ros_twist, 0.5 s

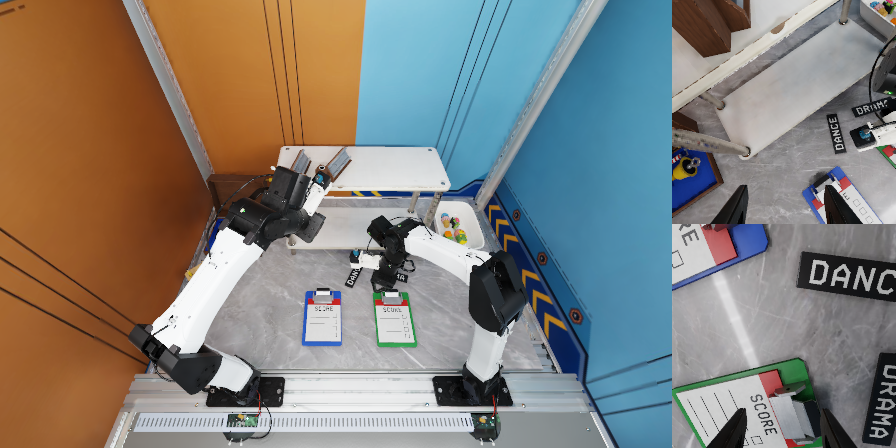R 280 -71 84, -7 18 -98, 94 -33 -13, 49. L 320 126 346, 66 -30 -69, -56 -81 -18, 50. Camera -143 75 863, 65 -1 -76, -1 -100 1

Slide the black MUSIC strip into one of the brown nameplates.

right_twist: {linear: {x: 0.007, y: 0.020, z: -0.010}, angular: {x: -0.01, y: -0.04, z: 0.33}}
right_gripper: {position: 0.050}
left_twist: {linear: {x: 0.102, y: 0.023, z: 0.033}, angular: {x: -0.20, y: -0.07, z: 0.17}}
left_gripper: {position: 0.050}
